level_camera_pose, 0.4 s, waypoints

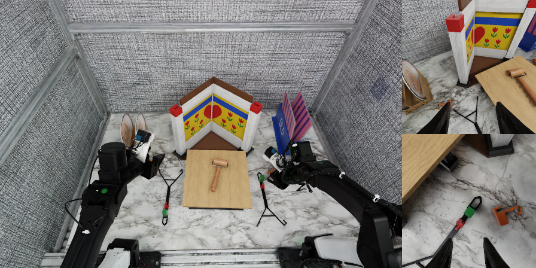R 283 780 440, -33 86 39, 78 1 62, 39. L -158 607 433, 43 42 80, 88 1 -48, 56. Camera 873, 0 76 65, 100 0 0
R571695360467586539578501562039 L460652358543542580588501452056

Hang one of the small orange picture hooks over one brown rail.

R586702369457586527553500585040
